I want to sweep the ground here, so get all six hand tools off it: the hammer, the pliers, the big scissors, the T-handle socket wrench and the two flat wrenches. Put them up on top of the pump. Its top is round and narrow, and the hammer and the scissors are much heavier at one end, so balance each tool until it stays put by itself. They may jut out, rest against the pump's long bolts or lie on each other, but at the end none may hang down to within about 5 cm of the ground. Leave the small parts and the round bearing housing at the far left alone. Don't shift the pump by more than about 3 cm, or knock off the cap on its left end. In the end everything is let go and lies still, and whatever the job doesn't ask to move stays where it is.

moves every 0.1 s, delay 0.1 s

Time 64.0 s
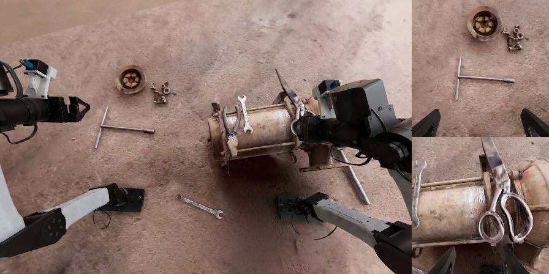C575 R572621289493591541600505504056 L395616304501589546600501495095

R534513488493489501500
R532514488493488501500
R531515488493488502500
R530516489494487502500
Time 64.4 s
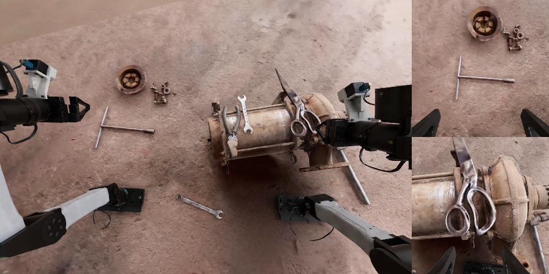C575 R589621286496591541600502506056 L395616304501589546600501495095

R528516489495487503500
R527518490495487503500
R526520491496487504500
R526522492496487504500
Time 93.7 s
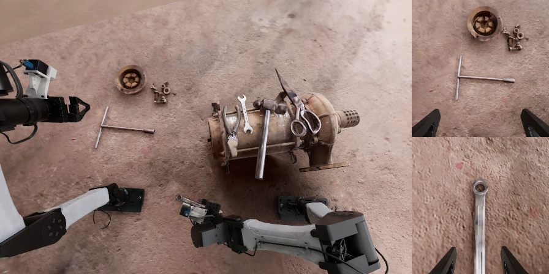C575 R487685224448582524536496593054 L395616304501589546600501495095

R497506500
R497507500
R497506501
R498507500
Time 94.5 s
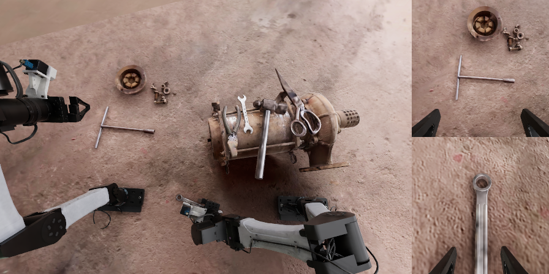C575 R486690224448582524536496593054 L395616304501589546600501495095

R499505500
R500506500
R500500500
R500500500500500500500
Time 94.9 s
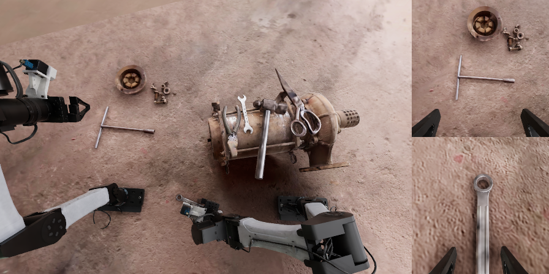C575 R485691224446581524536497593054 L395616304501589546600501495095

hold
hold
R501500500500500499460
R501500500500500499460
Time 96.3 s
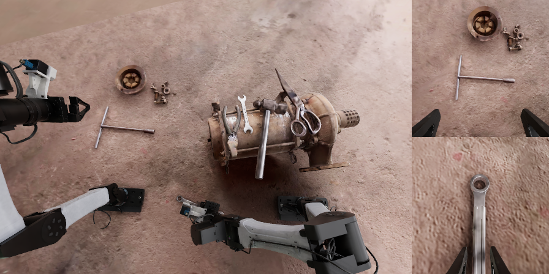C575 R487689224450583524536495593029 L395616304501589546600501495095

R495425514499495505490
R499422522499494504490
R505424533500495502490
R510428536500494500490
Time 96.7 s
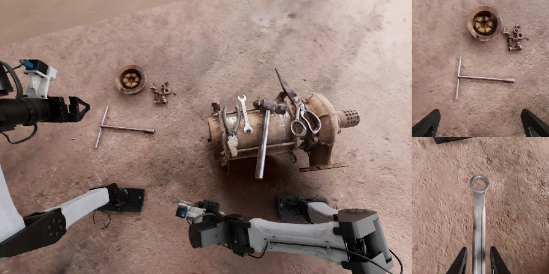C575 R486671227447582520531497595029 L395616304501589546600501495095

R515432535500493499490
R518434533500492498490
R519434532500491499490
R520434532500491500490
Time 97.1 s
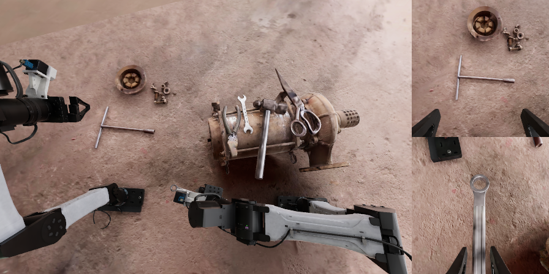C575 R488653239448584517527497596029 L395616304501589546600501495095

R525435532500491500490
R529437532500490500490
R536441532500490501490
R541446531500489501490
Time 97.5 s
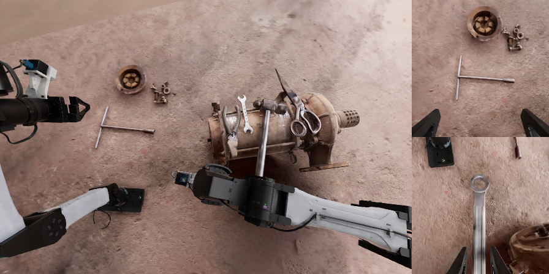C575 R493637252449585514522497598029 L395616304501589546600501495095

R545457526500490501490
R544464521500489502490
R540470514500490503490
R539473512501490504490
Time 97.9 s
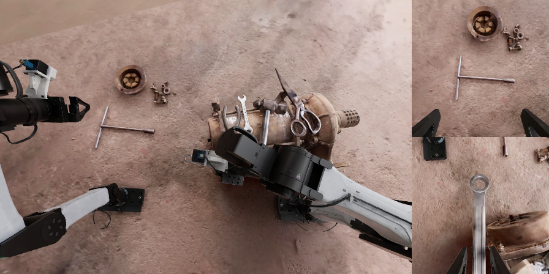C575 R505628264450586510516497599029 L395616304501589546600501495095

R539474513501490506490
R538475512502491506490
R539478512502491506490
R539482509502491506490
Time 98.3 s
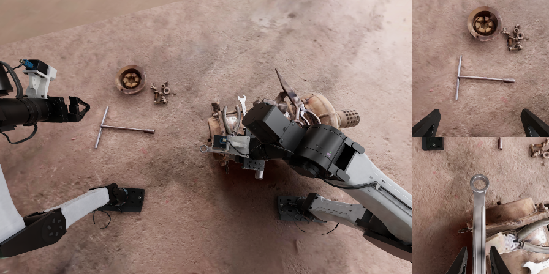C575 R517625272450586508511498599029 L395616304501589546600501495095

R538485508502491506490
R540487508502491505490
R540489507501491505490
R538490506501491505490
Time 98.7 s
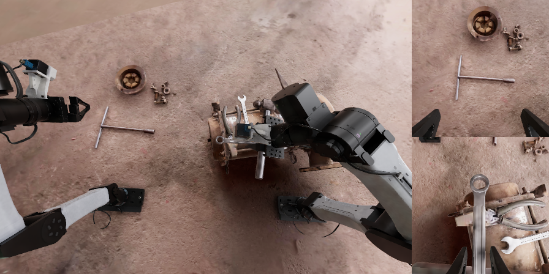C575 R530624279448585507508497600029 L395616304501589546600501495095

R537491505501491505490
R535493504501491505490
R532493504501491506490
R521493500500492505490
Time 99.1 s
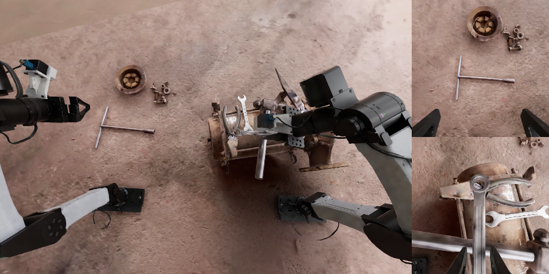C575 R543624285447585506504496600029 L395616304501589546600501495095

R514497499500492506490
R510499499499492506490
R510499499499493506490
R510500500498495505490
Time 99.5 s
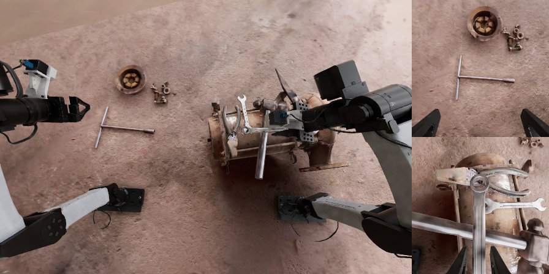C575 R549625288445584504499494600029 L395616304501589546600501495095

R507500498498496505490
R505499496498497505490
R505499495497497505490
R505499496497498505490
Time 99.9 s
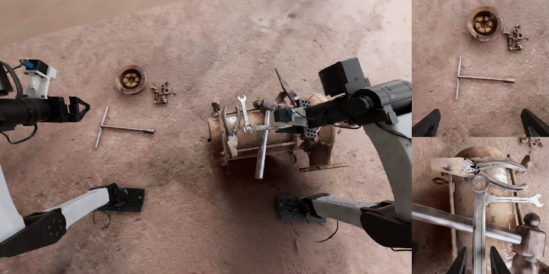C575 R552627291445583503496493600029 L395616304501589546600501495095

R505499497497498505490
R503498495497498505490
R501496494497499505490
R499495492496499505490
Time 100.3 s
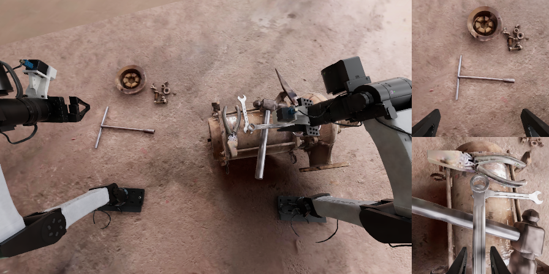C575 R554629292444583503494493600029 L395616304501589546600501495095

R499495492496500504490
R499495492496500504490
R499494492497500504490
R499494492497501504490
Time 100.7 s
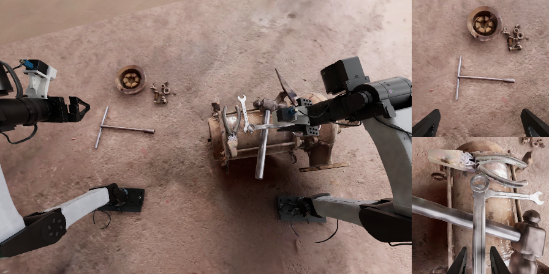C575 R554629292444583502493493599029 L395616304501589546600501495095

R499494492496501504490
R499494492496501504490
R499494492497501504490
R499493492497501504490
R499494492496501504490
R499493492497501504490
R499493492497501504490
R499493492497501504490
R499493492497501504490
R499493492497501504490
R499494493497501504490
R500494494498501503490
R500495496
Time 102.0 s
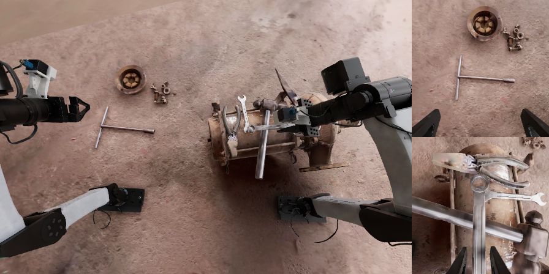C575 R554629291442582500493495600029 L395616304501589546600501495095

R500496497
R500496497
R500496497
R500496497
R500496498
R500496498
R501499498
R501502497
R501503497
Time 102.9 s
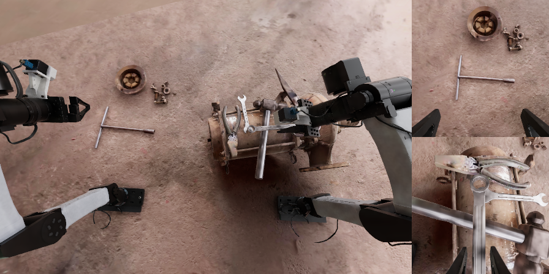C575 R554629291442581499494497600029 L395616304501589546600501495095

R501503499501500500490
R500503501
R500502501
R501504501
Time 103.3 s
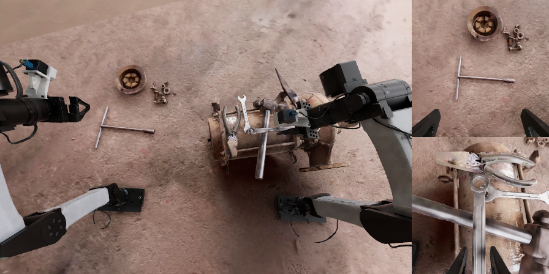C575 R554631290442581497494499600029 L395616304501589546600501495095

R501504501502500500490
R501502501
R501503502
R502504502502500499490
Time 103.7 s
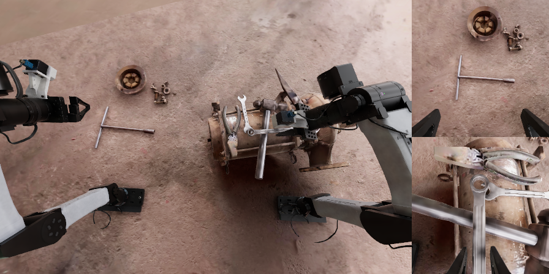C575 R554633289442581497494499600029 L395616304501589546600501495095

R502506502
R503507502
R503507502
R504509502
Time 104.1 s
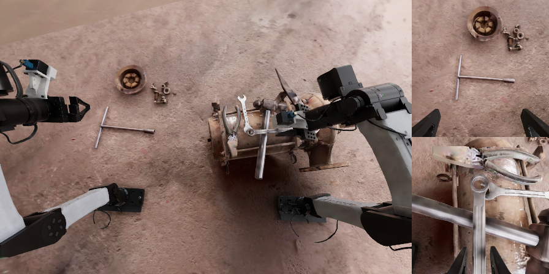C575 R554633289441581498494499600029 L395616304501589546600501495095

R500500500500500500490
hold
hold
hold
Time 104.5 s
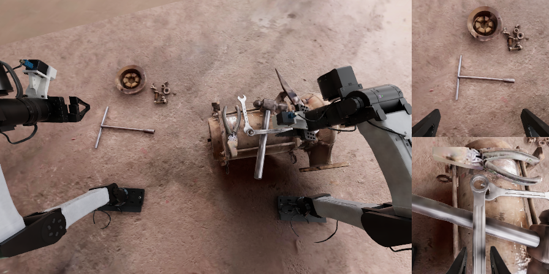C575 R554634289440580498494499600029 L395616304501589546600501495095

R501500500500500499514
R501500500500500499513
R501500500500500499512
hold
hold
